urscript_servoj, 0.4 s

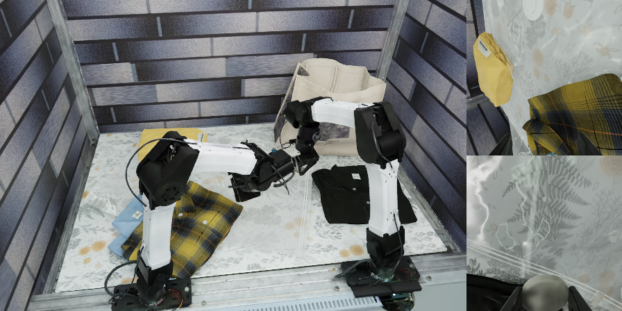R joints 21 111 89 -63 0 -78, 358 -166 83, 6 3 -100, 99 15 6, 39. L joints -63 101 73 -54 -47 12, 268 60 128, 69 26 -68, -64 -21 -74, 56. Camera -498 152 874, 76 -9 -64, -11 -99 0
servoj([0.3712, 1.9453, 1.5471, -1.0994, -0.0004, -1.3618]) # right
rq_move(150) # right
servoj([-1.0918, 1.7628, 1.2767, -0.9506, -0.8192, 0.2051]) # left
rq_move(103) # left

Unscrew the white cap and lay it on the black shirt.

servoj([0.2574, 1.7938, 1.3918, -1.0977, 0.0161, -1.2154]) # right
rq_move(178) # right
servoj([-1.0804, 1.7198, 1.2705, -0.9651, -0.8203, 0.2259]) # left
rq_move(101) # left
